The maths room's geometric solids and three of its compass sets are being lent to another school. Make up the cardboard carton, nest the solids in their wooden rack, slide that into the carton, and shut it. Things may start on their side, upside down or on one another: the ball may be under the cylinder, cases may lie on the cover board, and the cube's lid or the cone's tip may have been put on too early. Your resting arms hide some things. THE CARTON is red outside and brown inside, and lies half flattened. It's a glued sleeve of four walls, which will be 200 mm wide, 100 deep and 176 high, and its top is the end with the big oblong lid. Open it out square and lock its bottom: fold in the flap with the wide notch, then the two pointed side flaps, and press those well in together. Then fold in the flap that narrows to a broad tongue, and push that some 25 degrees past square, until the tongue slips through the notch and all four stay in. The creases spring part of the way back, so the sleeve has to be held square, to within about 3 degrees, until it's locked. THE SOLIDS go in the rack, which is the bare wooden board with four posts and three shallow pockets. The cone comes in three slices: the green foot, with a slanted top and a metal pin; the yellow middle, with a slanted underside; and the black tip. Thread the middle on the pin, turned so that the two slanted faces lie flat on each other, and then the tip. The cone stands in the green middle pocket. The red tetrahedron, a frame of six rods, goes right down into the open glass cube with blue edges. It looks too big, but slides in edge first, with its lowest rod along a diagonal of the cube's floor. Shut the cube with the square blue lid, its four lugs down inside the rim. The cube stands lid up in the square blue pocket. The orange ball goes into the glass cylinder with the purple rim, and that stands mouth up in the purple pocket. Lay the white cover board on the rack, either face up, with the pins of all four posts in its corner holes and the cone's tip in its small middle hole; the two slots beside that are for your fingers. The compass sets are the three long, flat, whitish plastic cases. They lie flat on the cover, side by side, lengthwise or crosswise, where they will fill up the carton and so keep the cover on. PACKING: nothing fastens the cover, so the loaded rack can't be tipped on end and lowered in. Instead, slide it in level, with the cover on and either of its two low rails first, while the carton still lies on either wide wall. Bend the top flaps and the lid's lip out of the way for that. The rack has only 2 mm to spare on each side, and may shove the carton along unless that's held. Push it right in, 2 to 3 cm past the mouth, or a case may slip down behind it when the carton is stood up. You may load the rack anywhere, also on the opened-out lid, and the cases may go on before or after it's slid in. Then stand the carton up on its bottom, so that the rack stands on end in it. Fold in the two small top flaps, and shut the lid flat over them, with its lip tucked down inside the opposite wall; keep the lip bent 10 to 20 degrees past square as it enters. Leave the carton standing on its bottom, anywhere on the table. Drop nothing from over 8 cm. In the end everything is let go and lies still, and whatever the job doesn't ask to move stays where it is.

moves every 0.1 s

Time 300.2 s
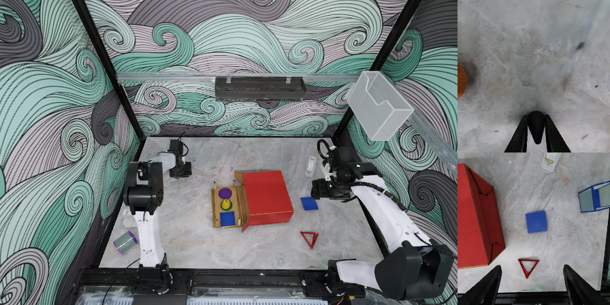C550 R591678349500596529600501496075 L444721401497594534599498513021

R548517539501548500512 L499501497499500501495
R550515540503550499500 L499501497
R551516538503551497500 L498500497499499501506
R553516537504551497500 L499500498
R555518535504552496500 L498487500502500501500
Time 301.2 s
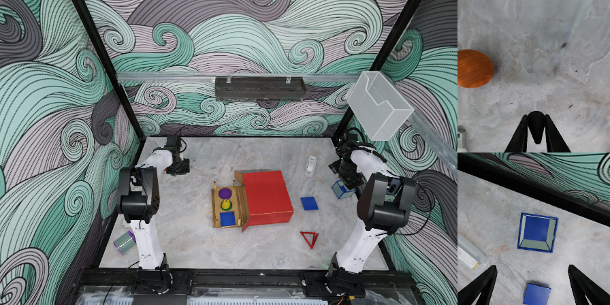C550 R629697375529595510531501405087 L444706396496593536600502506021

R521520503501515495500 L554437482503537500500
R513512501500509496500 L562457475501543500500
R508505500500505496500 L563479465499547500500
R506505498498503497500 L562490462499549500500
R506505497498503497500 L562493461500550499500
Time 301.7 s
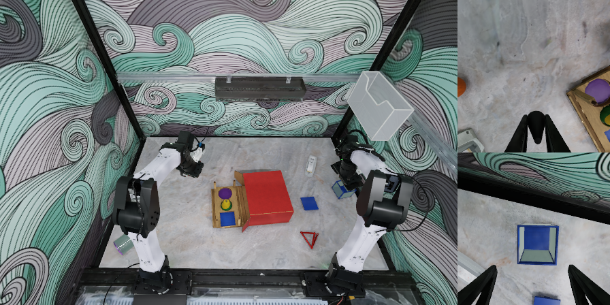C550 R632699376532594510522503402087 L465695383511594531589505455021

R505505496497502497500 L562490463502550498500
R504504496498502498500 L561487464504549496500
R503504497 L559486465505547495500
R502503498 L550488470505541494500
R501502498 L544489475505535494500
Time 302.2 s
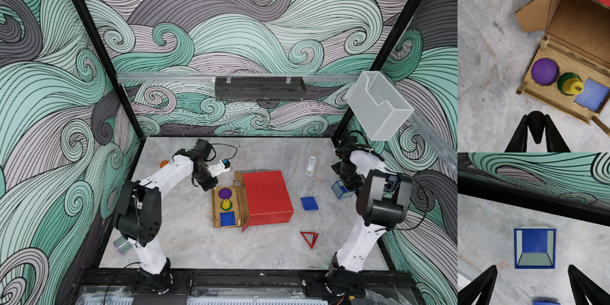C550 R634700376534594508520501402087 L484695368524595519550505414021

R500502498 L542495475505534493500
L544499472505535493500
L540503476504531492500
L536503483504526491500
L526507494501516492500
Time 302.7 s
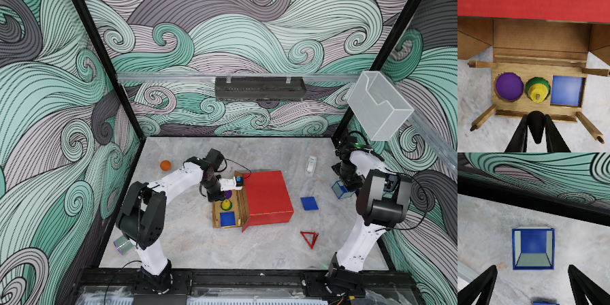C550 R634701375534594507520500402087 L494700356529595508516504401021

L520514500498509494500
L516511504498505495500
L515508504498503495500
L515500504500503493500
L514496505501502493500
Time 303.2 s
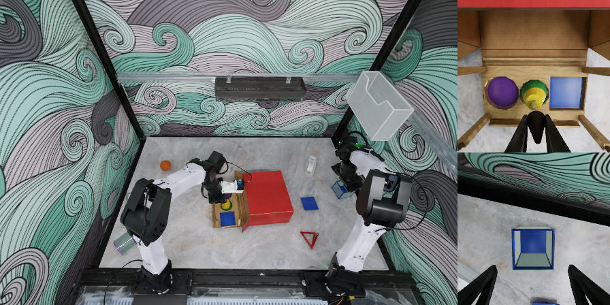C550 R634701375534594507520500402087 L495704355528596505511501401021

L514496505501502493500
L514496504501502493500
L512497504500501494500
L509497503500501496500
L506498503
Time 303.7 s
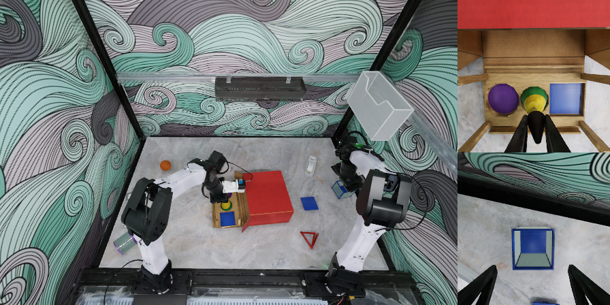C550 R634701375534594507520500402087 L498704355533594504510500401021

L504497503
L502496504
L501497503
L500498501
hold
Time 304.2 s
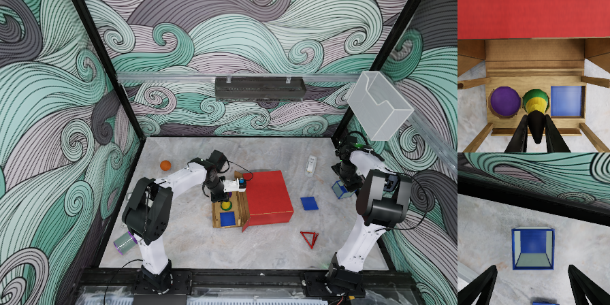C550 R634701375534594507520500402087 L499703356534594504510501400021

hold
L499502500
L498504500500501501500
L498506500
L498507499499501502500
L498508499
L498508498498501502500
L498507499
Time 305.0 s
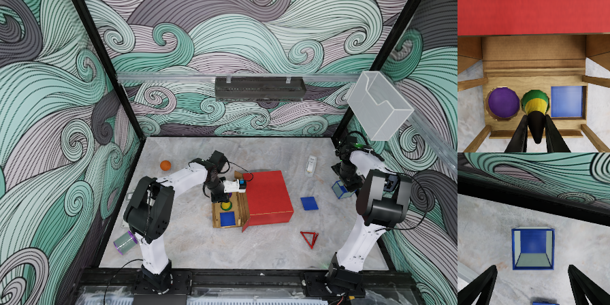C550 R634701375534594507520500402087 L499705356533594503509500400021

L498506499
L498504499
L498502499
L498503499
L498502499
L498502499
L498502499
L498502499
L498502499
L498502499
L498502499
L498502499
L498502499
L499502499
L499502499
L499502499
L499502499
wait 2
L499504500
L500506500498499500500
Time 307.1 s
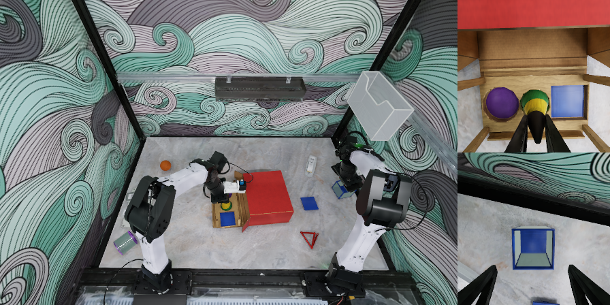C550 R634701375534594507520500402087 L498706356533595502508500400021

L500507500
L501507500
L501503501
hold
hold
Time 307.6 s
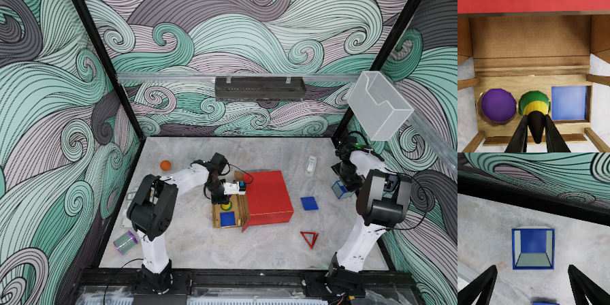C550 R634701375534594507520500402087 L498709356532595501508499400021

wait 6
R503509501
R506519501
R508526501
R509529503
R508530505
